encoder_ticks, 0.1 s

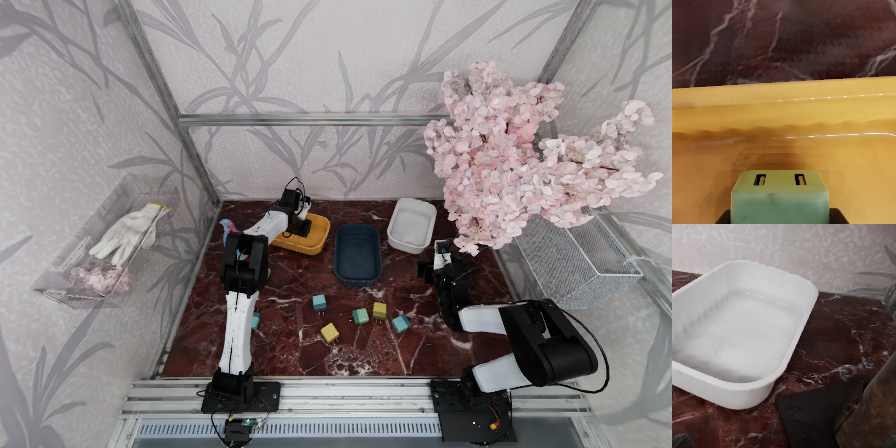R joints 12 86 19 50 17 -7, 378 -278 118, 95 -11 -28, -6 -98 20, 93. L joints -10 136 107 -31 5 8, 561 182 36, 47 -18 -86, -35 -94 0, 42. Camera -113 56 879, 64 0 -77, 0 -100 0
2181,3028,2259,2622,2245,1971,93,1929,3594,3265,1698,2109,2143,42

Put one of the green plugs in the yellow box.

2181,3028,2259,2622,2245,1971,93,1929,3595,3265,1698,2110,2143,31
